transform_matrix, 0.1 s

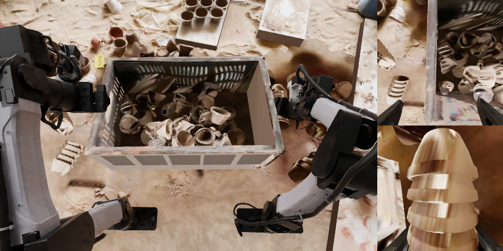R 394 -315 31, 48 21 -85, -11 -95 -29, 70. L 272 277 299, 42 -1 -91, 1 -100 1, 92. Camera 0 0 748, 41 4 -91, 1 -100 -4
right matrix: 0.870 -0.105 0.481 0.394 -0.230 -0.951 0.208 -0.315 0.435 -0.292 -0.852 0.031; gripper: 0.070
left matrix: 0.905 0.013 0.425 0.272 0.018 -1.000 -0.008 0.277 0.425 0.015 -0.905 0.299; gripper: 0.092

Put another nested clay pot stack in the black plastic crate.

right matrix: 0.860 -0.103 0.500 0.396 -0.222 -0.957 0.185 -0.320 0.459 -0.270 -0.846 0.084; gripper: 0.030
left matrix: 0.909 -0.035 0.414 0.259 -0.026 -0.999 -0.027 0.310 0.415 0.014 -0.910 0.282
